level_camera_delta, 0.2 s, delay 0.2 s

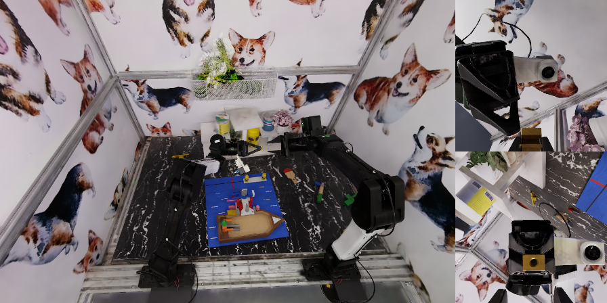R 175 615 570, -78 51 36, 2 60 -80, 33. L 125 641 586, 99 -11 -8, 13 79 60, 14. Camera 863, -1 75 66, 100 2 0

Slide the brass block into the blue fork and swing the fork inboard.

R498504503500498501501 L500500500500500500486
